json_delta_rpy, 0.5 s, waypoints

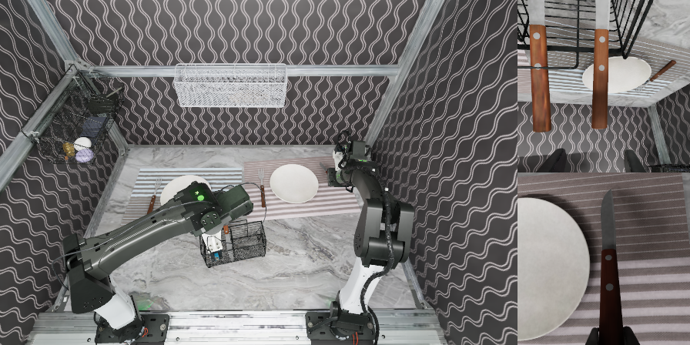R 463 -352 112, 50 7 -86, 3 -100 -6, 16. L 251 87 233, 54 26 -80, -33 94 8, 44. Camera -116 -58 888, 62 -1 -78, -1 -100 0

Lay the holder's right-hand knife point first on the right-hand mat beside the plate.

{"right": {"position": {"x": -4.8, "y": -1.6, "z": -34.3}, "rotation": {"roll": -0.2, "pitch": 0.6, "yaw": -0.1}, "grip": 0.12}, "left": {"position": {"x": -0.6, "y": 1.4, "z": -2.3}, "rotation": {"roll": 0.7, "pitch": 0.3, "yaw": 0.0}, "grip": 0.47}}
